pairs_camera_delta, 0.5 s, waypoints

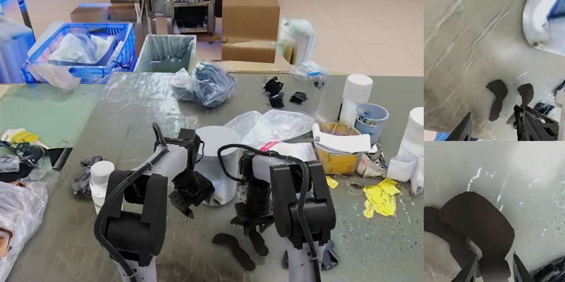R 116 250 1037, 0 80 60, 96 -16 23, 38. L -35 179 997, 23 64 73, 69 -64 34, 55. Camera 856, 0 -80 -59

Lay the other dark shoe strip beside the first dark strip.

R: position x=+5 y=+19 z=+13 rotation rx=-1.3 ry=+1.1 rz=+0.5 grip=-5 | L: position x=+0 y=+0 z=+0 rotation rx=+0.0 ry=-0.1 rz=+0.0 grip=+1
